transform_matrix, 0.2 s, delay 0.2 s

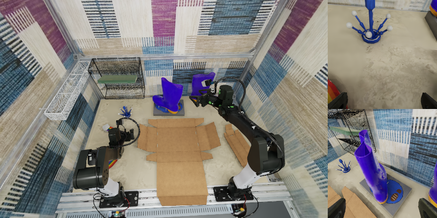R 487 -151 283, 71 66 -24, 64 -75 -15, 93. L 391 311 59, 87 -7 -49, -3 -100 9, 93. Camera -104 67 878, 63 -2 -77, -4 -100 -1
right matrix: 0.278 0.642 0.714 0.487 0.052 -0.753 0.656 -0.151 0.959 -0.145 -0.243 0.283; gripper: 0.093
left matrix: 0.497 -0.031 0.867 0.391 0.064 -0.995 -0.072 0.311 0.866 0.091 -0.492 0.059; gripper: 0.093

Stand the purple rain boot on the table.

right matrix: 0.153 0.801 0.579 0.504 0.216 -0.598 0.771 -0.111 0.964 0.007 -0.265 0.276
